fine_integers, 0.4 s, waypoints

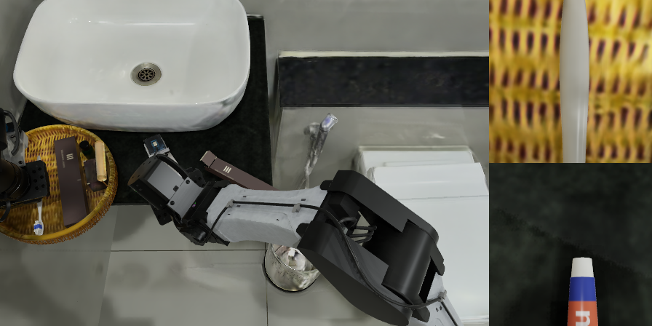R 332 132 14, 61 32 -72, 48 -88 1, 40. L 309 386 23, 24 7 -97, 27 -96 0, 9. Camera 0 -2 701, 49 -1 -87, 0 -100 1
33219,13163,1437,-26826,-6850,-10769,4041,30914,38604,2250,-30529,-4182,-3798,932

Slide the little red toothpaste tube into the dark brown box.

33219,13163,1437,-26873,-6802,-10704,2967,30980,38576,6984,-30548,-4178,-3945,626
